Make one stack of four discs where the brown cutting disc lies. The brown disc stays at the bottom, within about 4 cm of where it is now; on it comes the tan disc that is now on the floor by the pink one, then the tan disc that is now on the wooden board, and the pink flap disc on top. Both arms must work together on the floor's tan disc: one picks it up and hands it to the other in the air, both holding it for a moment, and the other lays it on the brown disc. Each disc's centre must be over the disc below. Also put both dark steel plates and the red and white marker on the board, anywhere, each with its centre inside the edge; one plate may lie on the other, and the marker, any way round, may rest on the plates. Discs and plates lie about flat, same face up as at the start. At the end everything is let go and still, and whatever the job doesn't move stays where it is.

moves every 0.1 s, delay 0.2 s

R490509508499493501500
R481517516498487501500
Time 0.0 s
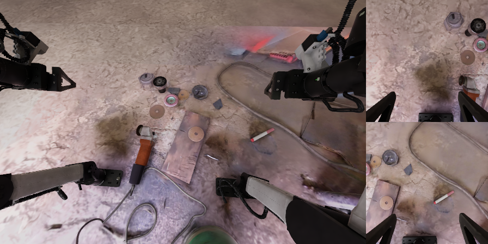C565 R573578307505588548600499492094 L394578319502588548600502494094

R481518517498486502500
R474519522500482502500
R470518524502479501500
R471514521502481501500
R469515523502480501500
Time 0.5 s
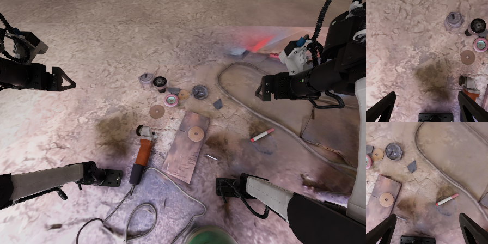C565 R569584311499590544600500504094 L394578319502588548600502494094

R469516525503479502500
R471515521502481502500
R469517522502480502500
R467518523503479502500
R468517521503481502500
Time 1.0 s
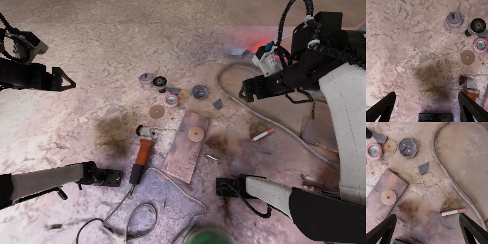C565 R559592318489590542596500527094 L394578319502588548600502494094

R466519522502480502500
R465519524503479502500
R466518522502480503500
R464517524503480503500
R463514527505479503500
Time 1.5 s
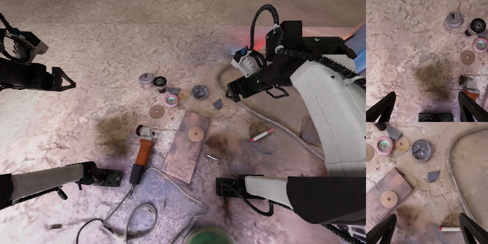C565 R548599326480590538588500547094 L394578319502588548600502494094

R463510527506480503500
R462511527506480504500
R462510528506480504500
R461510529507480504500
R459512529506479504500
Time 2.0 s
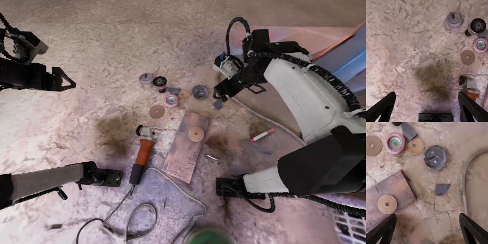C565 R537609334471590532576501565094 L394578319502588548600502494094

R459514528506479505500
R459514528506479505500
R468507520505484505500
R467508520505485505500
R465509521505484505500
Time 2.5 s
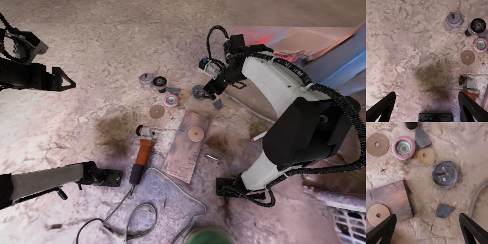C565 R526619343464589527560500580094 L394578319502588548600502494094

R460514525505482505500
R467512518503485505500
R468513516503485505500
R467513517503485505500
R461516522504483506500
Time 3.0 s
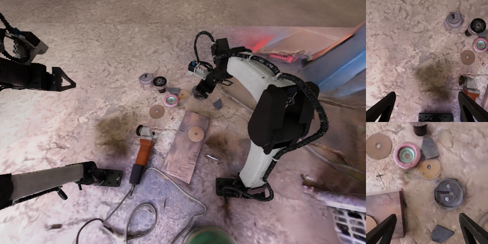C565 R516626350458588522547499588094 L394578319502588548600502494094

R467513515503486505500
R467518510500485505500
R467519510499485505500
R464522512499484505500
R464530506497484505500
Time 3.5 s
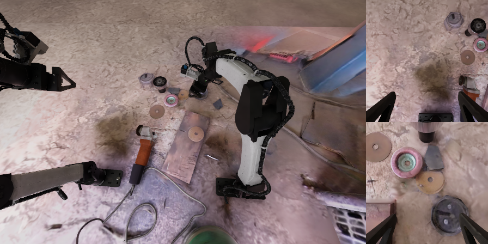C565 R507633358454587519533497594094 L394578319502588548600502494094

R467530502496484504500
R471525501496486504500
R478516499497489504500
R482513496497491504500
R484511496498493504500
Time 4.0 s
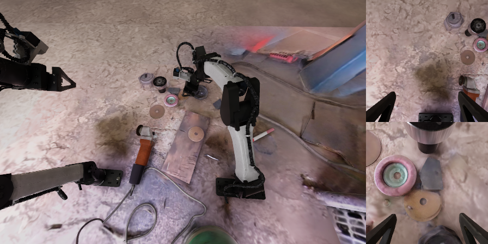C565 R497644366449585514519495598094 L394578319502588548600502494094

R483511498498493505500
R484512497498494504500
R484511497498494504500
R486508495498495504500
R487504495498495504500
